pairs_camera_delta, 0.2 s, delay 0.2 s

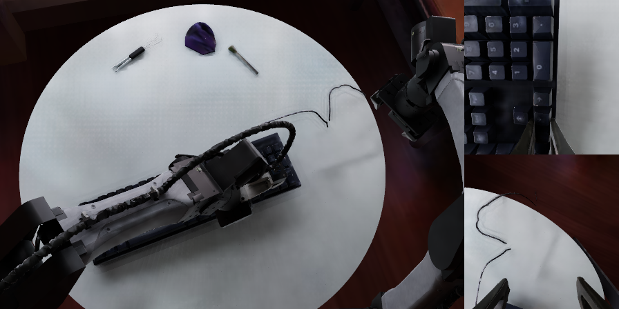R 317 -72 825, 2 22 97, 65 74 -18, 70. L 16 91 838, 30 20 93, 36 88 -31, 17. Camera 868, 5 -37 -93

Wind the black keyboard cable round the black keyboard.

R: position x=+0 y=-15 z=+49 rotation rx=-3.9 ry=+3.4 rz=+14.6 grip=-8 | L: position x=-48 y=-31 z=-32 rotation rx=+4.0 ry=+7.1 rz=+4.1 grip=-17
